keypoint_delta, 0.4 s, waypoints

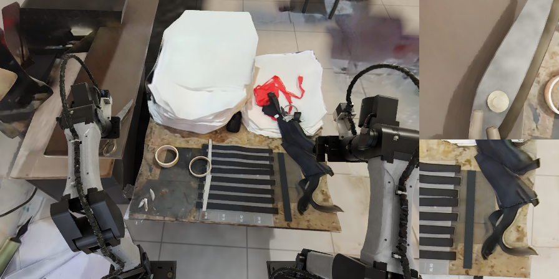R 342 593 364, 2 88 47, 100 -2 0, 93. L -321 675 489, -10 86 49, 99 8 6, 26. Camera 903, 0 83 56, 100 -1 0

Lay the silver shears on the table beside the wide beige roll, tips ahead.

L619495468445494502499496500
